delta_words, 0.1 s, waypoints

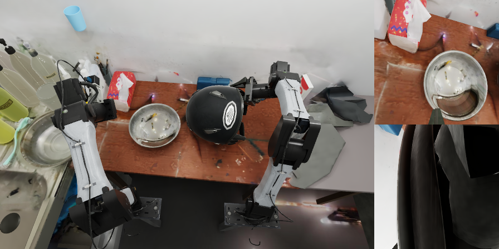R 186 678 537, -85 44 28, -12 35 -93, 52. L -267 624 421, 15 75 64, 97 -24 5, 0. Camera 890, 0 87 50, 100 0 0

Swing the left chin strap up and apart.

R left 6 up 39 near 7 tipaway 7 ccw 2 tipleft 1 close 34 L up 1 away 1 tipaway 0
